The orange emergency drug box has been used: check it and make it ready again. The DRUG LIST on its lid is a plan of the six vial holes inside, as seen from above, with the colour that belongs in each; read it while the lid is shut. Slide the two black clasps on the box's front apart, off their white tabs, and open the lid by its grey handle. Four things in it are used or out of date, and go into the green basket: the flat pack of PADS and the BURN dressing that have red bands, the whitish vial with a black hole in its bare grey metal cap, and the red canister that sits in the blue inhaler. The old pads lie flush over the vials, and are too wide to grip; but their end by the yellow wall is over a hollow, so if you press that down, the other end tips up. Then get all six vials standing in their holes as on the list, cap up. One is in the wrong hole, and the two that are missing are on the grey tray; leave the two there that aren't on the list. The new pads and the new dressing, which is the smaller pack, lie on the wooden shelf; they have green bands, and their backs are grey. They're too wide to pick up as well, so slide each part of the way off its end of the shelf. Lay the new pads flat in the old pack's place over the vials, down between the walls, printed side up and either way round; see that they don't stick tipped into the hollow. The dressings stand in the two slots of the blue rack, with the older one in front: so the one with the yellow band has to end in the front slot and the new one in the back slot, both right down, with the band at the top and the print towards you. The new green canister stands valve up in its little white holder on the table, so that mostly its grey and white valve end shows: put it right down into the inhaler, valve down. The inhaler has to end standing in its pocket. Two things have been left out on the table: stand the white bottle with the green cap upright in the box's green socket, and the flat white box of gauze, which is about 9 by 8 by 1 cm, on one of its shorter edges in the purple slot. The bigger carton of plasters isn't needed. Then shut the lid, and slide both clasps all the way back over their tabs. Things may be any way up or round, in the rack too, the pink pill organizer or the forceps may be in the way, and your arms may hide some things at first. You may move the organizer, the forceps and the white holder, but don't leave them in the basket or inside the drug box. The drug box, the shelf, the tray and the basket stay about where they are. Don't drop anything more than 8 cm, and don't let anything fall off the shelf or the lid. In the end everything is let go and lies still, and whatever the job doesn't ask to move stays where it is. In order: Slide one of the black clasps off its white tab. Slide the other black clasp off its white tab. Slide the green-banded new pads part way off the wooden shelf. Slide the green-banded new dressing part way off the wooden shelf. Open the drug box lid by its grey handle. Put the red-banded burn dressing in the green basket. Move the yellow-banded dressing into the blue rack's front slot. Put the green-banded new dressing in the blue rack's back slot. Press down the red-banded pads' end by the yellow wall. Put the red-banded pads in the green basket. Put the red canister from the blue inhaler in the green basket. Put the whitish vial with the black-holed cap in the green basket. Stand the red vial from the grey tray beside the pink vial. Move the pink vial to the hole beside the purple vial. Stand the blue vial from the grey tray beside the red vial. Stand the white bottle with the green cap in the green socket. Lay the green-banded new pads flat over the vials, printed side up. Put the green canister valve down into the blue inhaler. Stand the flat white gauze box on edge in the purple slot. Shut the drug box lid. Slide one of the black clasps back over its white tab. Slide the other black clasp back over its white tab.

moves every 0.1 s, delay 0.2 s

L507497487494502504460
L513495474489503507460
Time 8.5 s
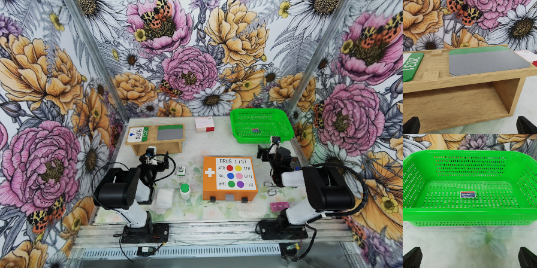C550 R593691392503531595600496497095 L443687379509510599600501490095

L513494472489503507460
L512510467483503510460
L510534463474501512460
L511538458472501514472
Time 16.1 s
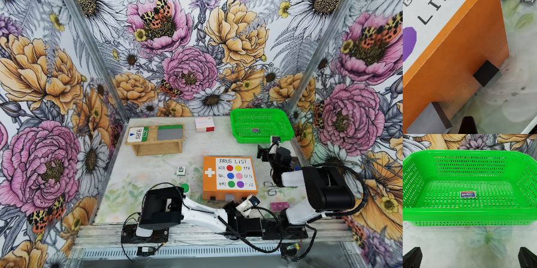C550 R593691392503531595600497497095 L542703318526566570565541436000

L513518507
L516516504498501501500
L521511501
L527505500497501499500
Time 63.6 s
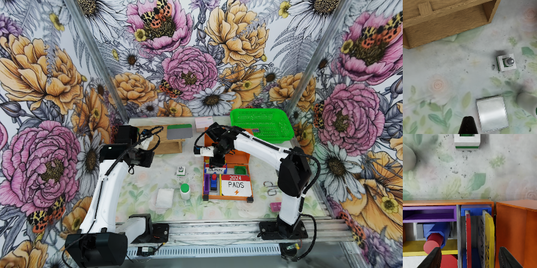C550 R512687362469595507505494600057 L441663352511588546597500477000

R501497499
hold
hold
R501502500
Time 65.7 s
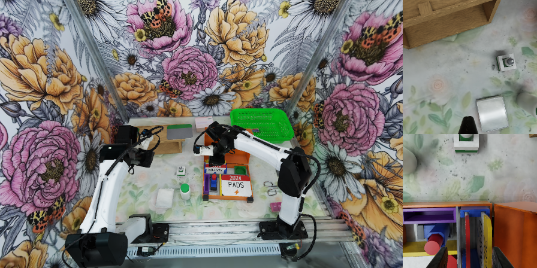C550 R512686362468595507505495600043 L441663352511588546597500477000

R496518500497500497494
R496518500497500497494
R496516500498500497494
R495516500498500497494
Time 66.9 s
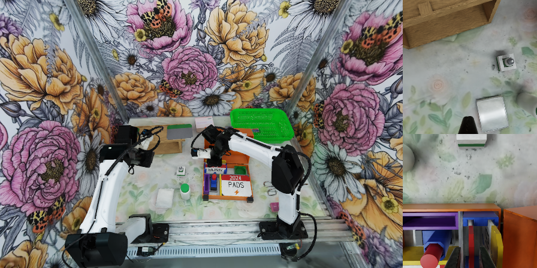C550 R510693362472596502504499600020 L441663352511588546597500477000

R496513501
R496511501
R498509501
R498510501
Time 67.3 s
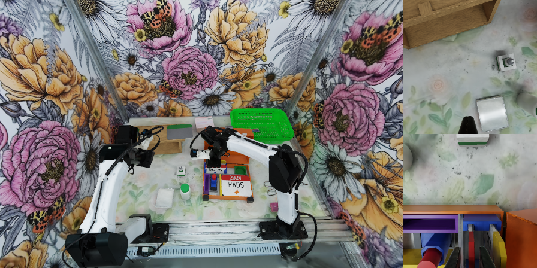C550 R509695362473596501504500600020 L441663352511588546597500477000

R498510501
R499509500
R500506500
hold
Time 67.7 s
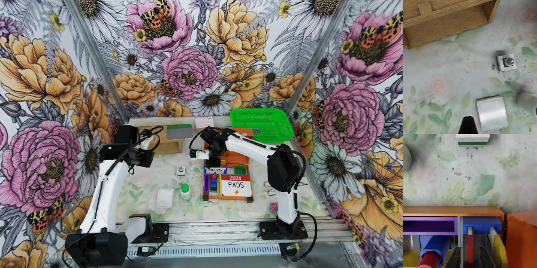C550 R509697362474597500504501600020 L441663352511588546597500477000

hold
hold
R501500501500500500480
R501501501500500500480
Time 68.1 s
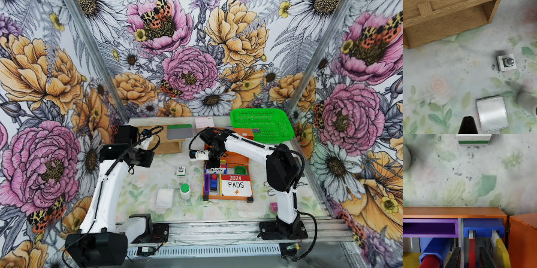C550 R509697362474597500504501600020 L441663352511588546597500477000

R501500500500500500494
R502501499
R502501499
R502501499
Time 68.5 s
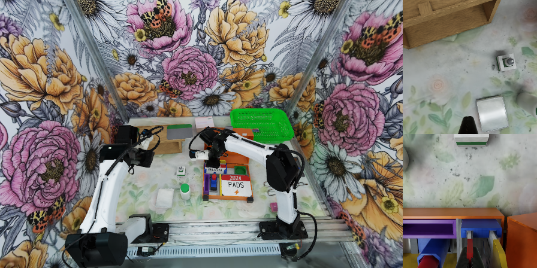C550 R509697362474597501504500600005 L441663352511588546597500477000

R501501498
R501501498
R501501498
R501501499
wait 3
R501498498
R501495498
R501493498499500499496
R501490498
R501487499
R501488499
R501487499
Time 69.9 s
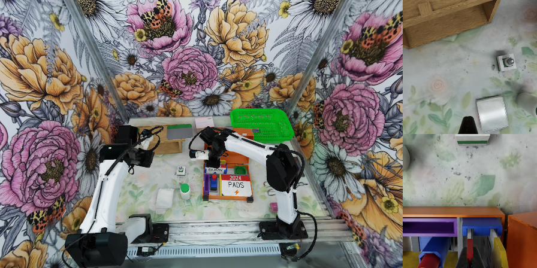C550 R509696362475597500504501600005 L441663352511588546597500477000

R501487499
R501486499
R501485498
R501485498
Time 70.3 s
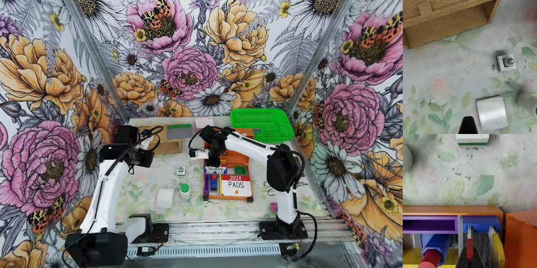C550 R509694362475597500504501600005 L441663352511588546597500477000

R501486498
R501485499
R501484498
R501485498
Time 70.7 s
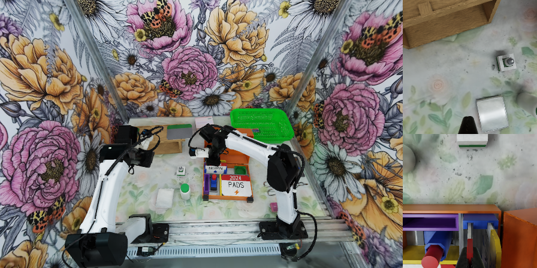C550 R509692362475597500504501600005 L441663352511588546597500477000

R501485498
R501485499
R501485499
R501485499
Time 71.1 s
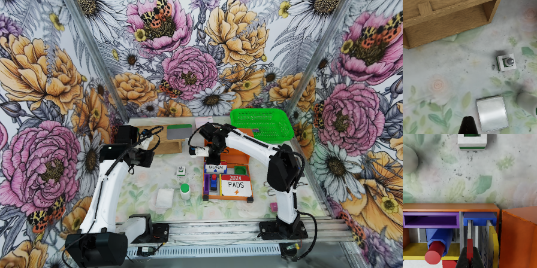C550 R509689362475597500504501600005 L441663352511588546597500477000

R500486500
R499486500501500501496
R499489500
R499493500
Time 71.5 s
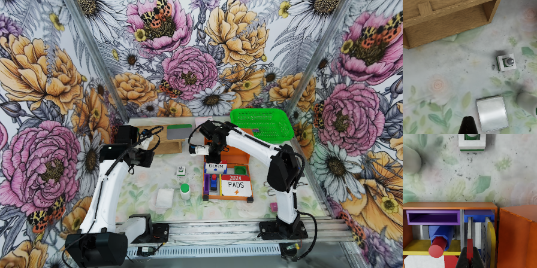C550 R509686362475597500504501600005 L441663352511588546597500477000

R500493501
R500493501
R499493501
R499493500
R499493501
R500495501
R499496501
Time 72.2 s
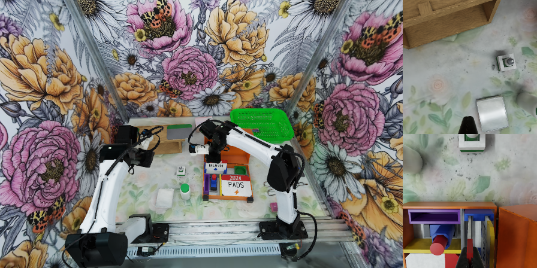C550 R509685362475597500504501600005 L441663352511588546597500477000

R499497501
R499497501
R499498501
hold
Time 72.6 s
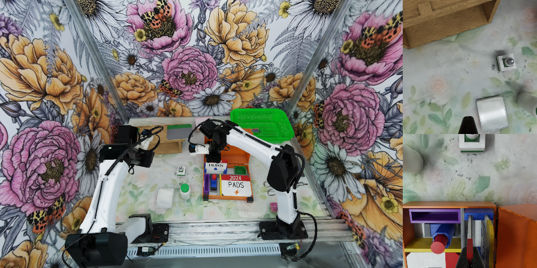C550 R509684362475597500504501600005 L441663352511588546597500477000

hold
R502487498499500499496
R505475495498500498496
R505465495498500498496
R507468494497500496496
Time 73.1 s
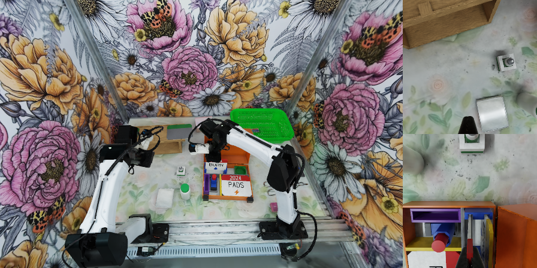C550 R509680362474597501504500600005 L441663352511588546597500477000

R515471498499501496496
R522473502502501496496
R533469509507502497496
R542460517514503500496
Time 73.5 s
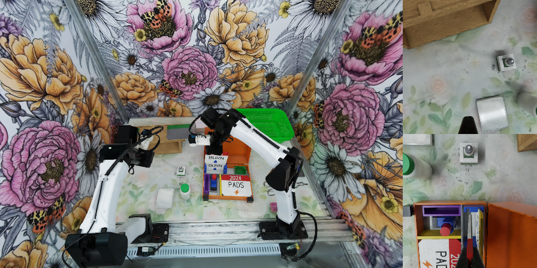C550 R509665362471596504504497600005 L441663352511588546597500477000

R548449521519504502496
R550441521522504503496
R549444523522504502496
R547450526521505500496
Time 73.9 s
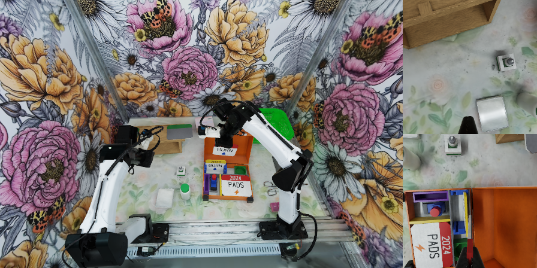C550 R522652368469593519510483598005 L441663352511588546597500477000

R547455529521505499496
R548456529521505498496
R552456528521506497496
R554454528522506496496
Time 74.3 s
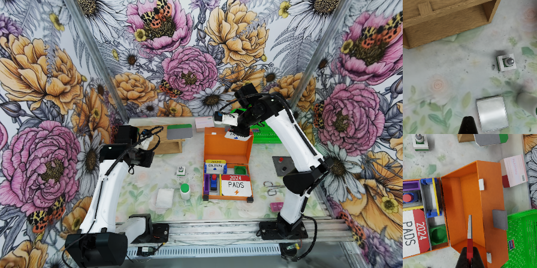C550 R536637376469587538517465592005 L441663352511588546597500477000

R551461524519506495496
R546469521516506494496
R542475518513505493496
R529483513510503495496
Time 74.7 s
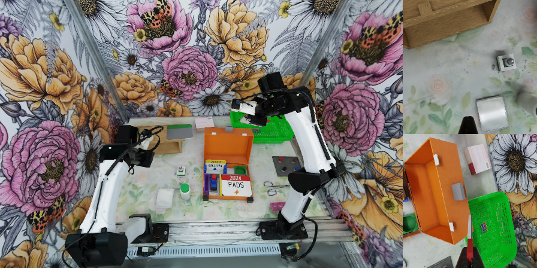C550 R552625384474579555523449583005 L441663352511588546597500477000

R532488511507504494496
R536494511505506493496
R544494513505508492496
R547501510503509491496
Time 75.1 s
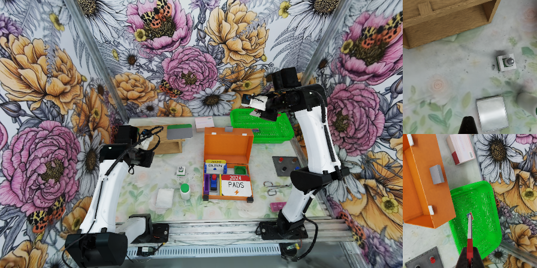C550 R562621388479576561524443579005 L441663352511588546597500477000

R546507507500508491496
R545512504498508491496
R542515510499508491496
R540519515500509492496
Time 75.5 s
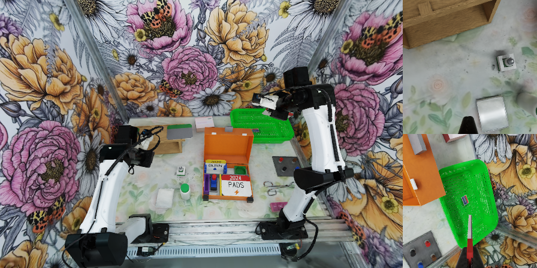C550 R577624390491579561527443577005 L441663352511588546597500477000

R535517518503509493496
R532514529508509493496
R528509537513509494496
R527506544517509494496
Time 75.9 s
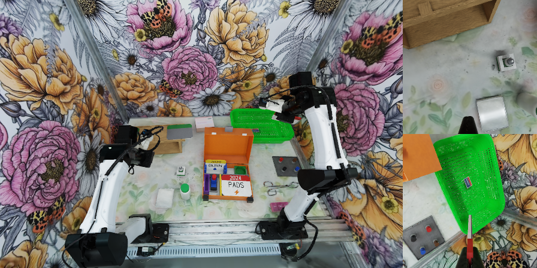C550 R587633392501582557531446578005 L441663352511588546597500477000

R521499536516507495496
R519501535515508495496
R517504536515508495496
R518513538514510496496
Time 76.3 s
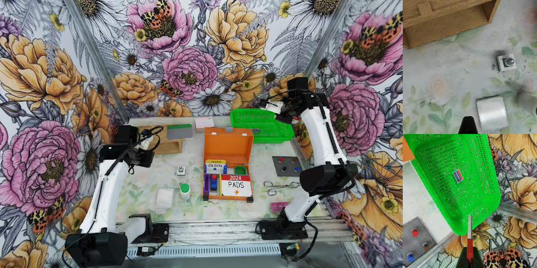C550 R592639401507578563533439572005 L441663352511588546597500477000

R518519539513511496496
R517520541514511496496
R516522542513511497496
R513528543512511497496
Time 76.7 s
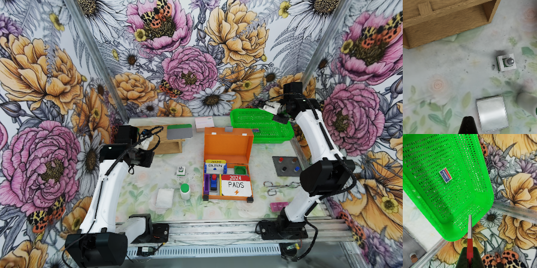C550 R595646409513573567535433566005 L441663352511588546597500477000

R511532544510510497496
R509535542510510497496
R507535540509510497496
R503536537509509498496
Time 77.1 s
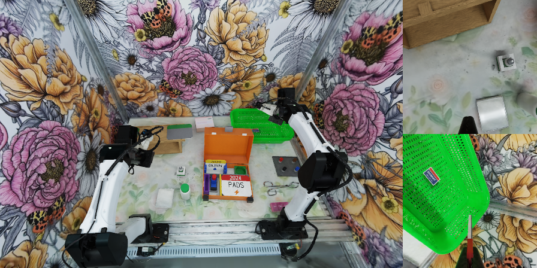C550 R598657419520569570538429559005 L441663352511588546597500477000

R501536536509509498496
R502526527508507498496
R502526527507507498496
R501528527507507498496
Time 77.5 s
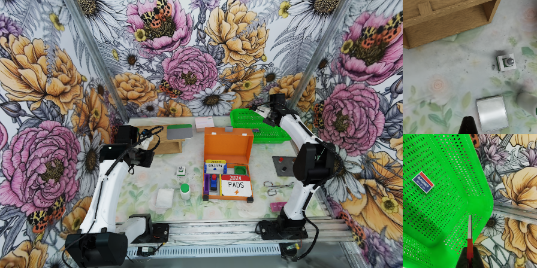C550 R598668428525566571540427555005 L441663352511588546597500477000

R499535530507507498496
R499531524505506498496
R498531523505506498496
R499530524506507498496
